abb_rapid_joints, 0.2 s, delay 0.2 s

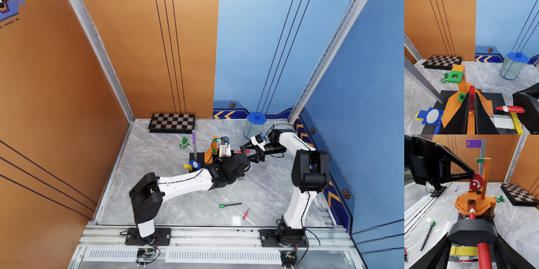R joints -2 114 86 -77 -76 -106, 345 -151 182, -4 97 -25, 100 4 0, 64. L joints -65 102 79 -15 -63 -35, 330 -28 245, 96 7 -27, 7 -100 0, 9. Camera -131 52 897, 64 1 -77, 1 -100 -1
T_ROB_R: MoveAbsJ [-1.5,114.5,85.5,-76.7,-75.9,-106.2], vmax, fine, tool0;
T_ROB_R: g_MoveTo 63.7;
T_ROB_L: MoveAbsJ [-64.6,102.5,79.3,-14.6,-62.9,-34.5], vmax, fine, tool0;
T_ROB_L: g_MoveTo 9.3;

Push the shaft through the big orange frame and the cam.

T_ROB_R: g_MoveTo 22.3;
T_ROB_L: MoveAbsJ [-65.2,100.7,76.6,-10.7,-60.1,-32.3], vmax, fine, tool0;
T_ROB_L: g_MoveTo 0.0;
